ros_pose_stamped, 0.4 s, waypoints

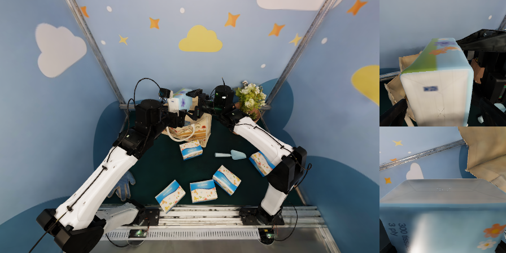R 421 77 396, 38 92 -12, -29 0 -96, 89. L 363 121 404, 87 -39 -28, -38 -92 10, 94. Camera -53 64 798, 63 -1 -77, 0 -100 1
right_pose: {position: {x: 0.4211, y: 0.0772, z: 0.3957}, orientation: {x: -0.705, y: 0.245, z: -0.040, w: 0.664}}
right_gripper: {position: 0.0889}
left_pose: {position: {x: 0.3630, y: 0.1213, z: 0.4042}, orientation: {x: 0.790, y: -0.127, z: 0.578, w: 0.157}}
left_gripper: {position: 0.0936}

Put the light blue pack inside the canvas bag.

right_pose: {position: {x: 0.4203, y: 0.0770, z: 0.3972}, orientation: {x: -0.705, y: 0.244, z: -0.040, w: 0.665}}
right_gripper: {position: 0.0782}
left_pose: {position: {x: 0.3823, y: 0.1145, z: 0.4026}, orientation: {x: 0.788, y: -0.125, z: 0.583, w: 0.153}}
left_gripper: {position: 0.0940}
